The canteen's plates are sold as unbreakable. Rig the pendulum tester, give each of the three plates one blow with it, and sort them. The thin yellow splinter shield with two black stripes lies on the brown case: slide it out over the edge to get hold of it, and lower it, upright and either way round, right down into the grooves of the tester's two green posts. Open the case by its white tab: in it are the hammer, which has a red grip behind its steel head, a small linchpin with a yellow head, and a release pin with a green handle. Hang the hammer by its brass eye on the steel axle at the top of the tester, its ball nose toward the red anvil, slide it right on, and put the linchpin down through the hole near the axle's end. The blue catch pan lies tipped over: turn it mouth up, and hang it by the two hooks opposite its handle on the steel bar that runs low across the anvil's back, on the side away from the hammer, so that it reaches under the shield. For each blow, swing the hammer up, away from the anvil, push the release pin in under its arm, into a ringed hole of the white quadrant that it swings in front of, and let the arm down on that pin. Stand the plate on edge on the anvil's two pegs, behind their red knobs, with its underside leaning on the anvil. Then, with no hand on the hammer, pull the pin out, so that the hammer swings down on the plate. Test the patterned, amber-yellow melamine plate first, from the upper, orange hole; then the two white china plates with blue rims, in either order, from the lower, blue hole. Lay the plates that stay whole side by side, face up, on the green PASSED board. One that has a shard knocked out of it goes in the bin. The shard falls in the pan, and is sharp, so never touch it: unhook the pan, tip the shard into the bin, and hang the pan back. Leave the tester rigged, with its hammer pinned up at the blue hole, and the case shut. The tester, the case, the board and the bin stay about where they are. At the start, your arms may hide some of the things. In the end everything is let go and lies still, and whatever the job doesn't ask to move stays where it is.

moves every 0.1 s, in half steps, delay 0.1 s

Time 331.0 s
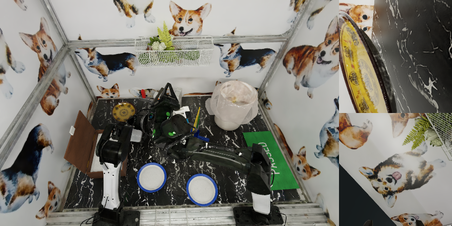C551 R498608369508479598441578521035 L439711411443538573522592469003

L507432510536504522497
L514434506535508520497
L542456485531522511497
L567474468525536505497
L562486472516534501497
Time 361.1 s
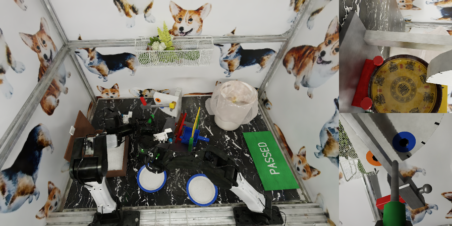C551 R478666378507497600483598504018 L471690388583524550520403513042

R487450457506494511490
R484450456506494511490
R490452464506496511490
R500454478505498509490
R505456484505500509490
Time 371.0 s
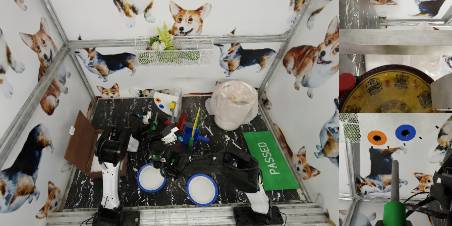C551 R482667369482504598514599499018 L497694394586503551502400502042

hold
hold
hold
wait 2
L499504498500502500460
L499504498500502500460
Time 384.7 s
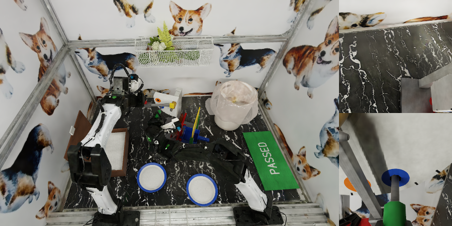C551 R486670388501505600514599495018 L470659404540562567592472471015

L503530501493500481490
L506536499490500476490
L509538500492500475490
L509538500491500473490
L509536500492500475490
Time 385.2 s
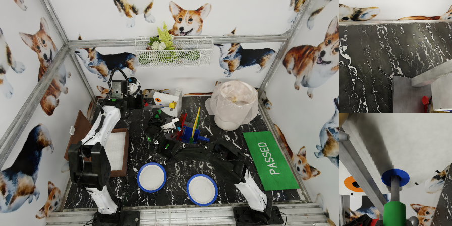C551 R486670388501505600514599495018 L470664403548559564587459473015

L510534502491500478490
L506524503494500485490
L506516503497500490490
R500500500502500499518 L505512506499500494525
R500500500502500499518 L504510507499500494525
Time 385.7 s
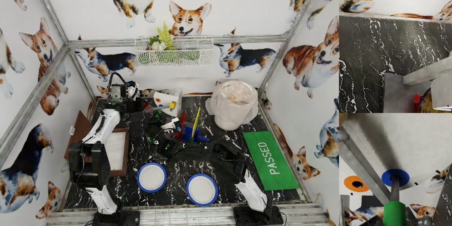C551 R486670388501505600515599495019 L471668402552558563584452474018

R500500500501500502516 L504506507499500494521
L505500509499498494500
R498502496 L505500509498498492500
R498502496 L505500509498498492500
R498502496 L504500512498498492500
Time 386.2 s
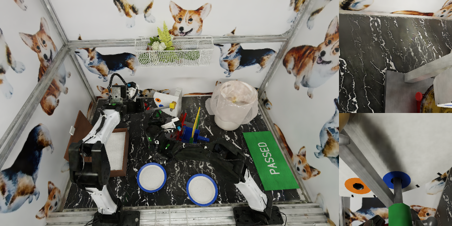C551 R486670389501504600515599496035 L471669402552558562584453473038

R498502496 L504498512498498492500
R498502496 L504498512500496491500
R498502496 L504496512500496491500
R498502496 L505494513500496491500
R498502496 L505494513500496491500
R492502480 L505494513500496491500
R487504462 L505494513500496491500
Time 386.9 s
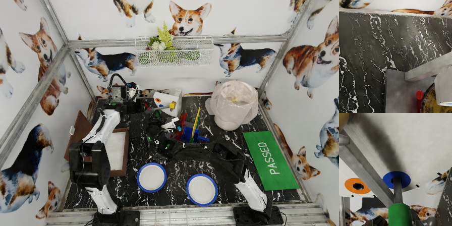C551 R486670389501504600514599496035 L471669402553559561584453473038

R482504444 L497486504500496491500
R475502425 L488478495500496491500
R475490418499500498500 L480466483503498492500
R482476417501500497500 L472458472502498495500
R510450445498494488500 L467452467504498495500
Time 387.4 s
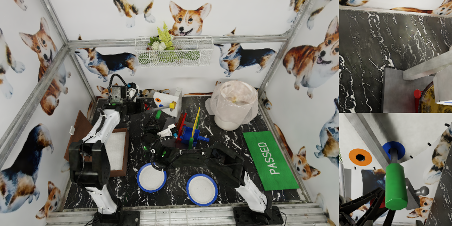C551 R480671377499505600515599496035 L470669401554559560583450475038

R534420469497488477500 L471450466505498497500
R541408488498488479500 L483460471
R545398490498480474500 L492482468505504497500
R548414493496474466500 L497502463508510498500
R541448492495476464500 L497504468509510500500
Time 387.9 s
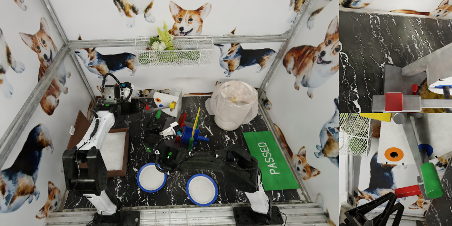C551 R486658372491506599526597496035 L467667395555559560582450473038

R544448489496472462500 L498500465519514501493
R546448480497468459500 L501494459530520500493
R539462480497474463500 L501490463528518501500
R547454473499472464500 L506488463532520501500
R553458468499468462500 L511490465539522502500
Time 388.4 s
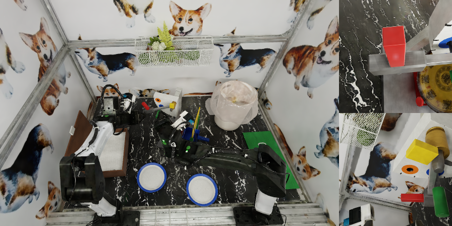C551 R494647370478510597542591500035 L468673386560556557580453463032

R546476472498472465500 L508492467534518500500
R554470465500470466500 L516492467537520501492
R557474457501466463500 L525490469542522503492
R546492463500472466500 L523488475537518501500
R547488460502472470500 L535490475538520503495
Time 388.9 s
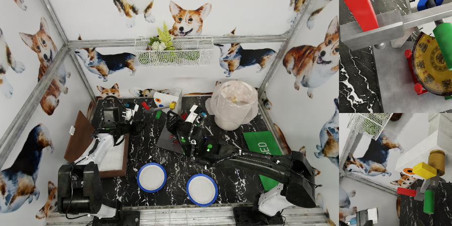C551 R506642364465516592558581508035 L470680377566550556575460448025

R543494457502470470500 L549488477542522503495
R555506449500468466500 L563496469544524502495
R559500445503468467500 L567498472544522502500
R554500447503470471500 L563488483543518500500
R544508450502472474500 L557482493543514500500
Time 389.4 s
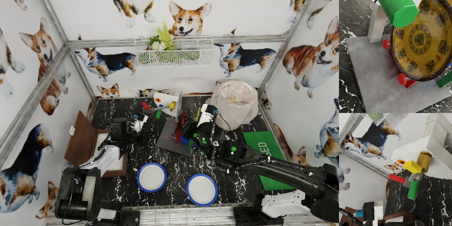C551 R516639356453521586567572519035 L482686369573543552566471431019

R525514467501478479500 L548480502541508501500
R512516480501486484500 L542484507538506500500
R503512489502492490500 L541492510534502500500
R503510492501494493500 L538498512530502502500
R503506494502496495500 L524492512525498501500
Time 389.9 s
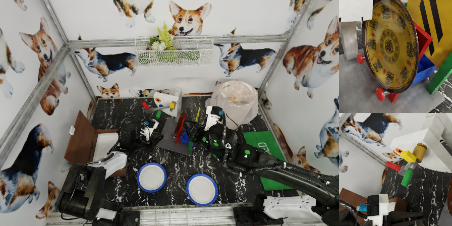C551 R519641352449524582570567524035 L493688366578535552559484421019

R504502495 L519488515524496499500
R504502495 L516488514522496500500
R504502495 L520494512521498501500
R504502495 L514494511516496501500
R504502495 L512492510515496499500
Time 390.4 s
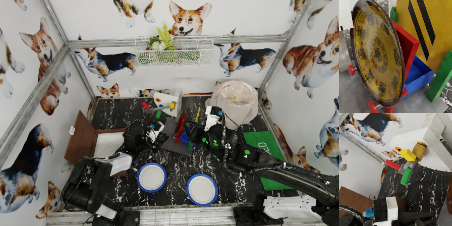C551 R518641352448525582570567524035 L498689366579532553558493419019

R504500495 L511492508515496499500
R504500495 L511494508513496500500
R505496497 L511496508513496500500
R505494497 L509494509512496498500
R505494497 L505494509510496497500
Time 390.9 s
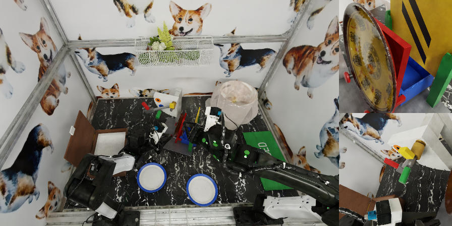C551 R518642352448525582571566525035 L501690366579530554557498418019

R505494497 L500492509508494498500
R505494497 L497490508508494498500
R505494497 L497490506505494497500
R505494497 L495492507505496497500
R504496498 L497492506504496498500
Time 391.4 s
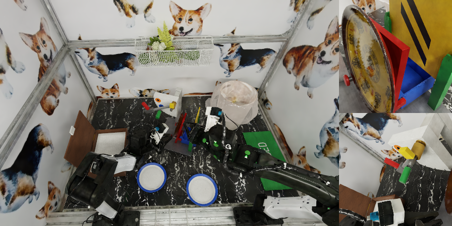C551 R519641352448525582571566525035 L502690367579529554557499418019

L497492506504496498500
L496492505504496498500
L496492505504496498500
L496492505504496498500
L496492505504496498500
L496492505504496498500
L496492505504496498500
L497492506
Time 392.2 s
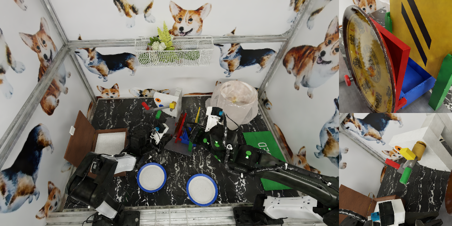C551 R519641351448525582571566526035 L502690367579528555558500418019

L497492504
L499494503
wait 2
L508500507
L518502513
L526506520
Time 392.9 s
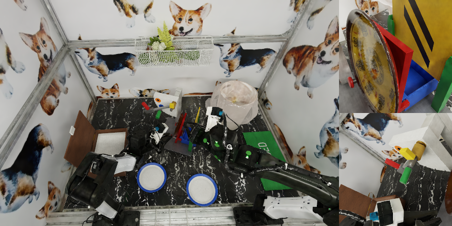C551 R519641352448525582571566526035 L502690367578527556558501419019

L531506525
L524496524
L519490524
L518490522
L520494521
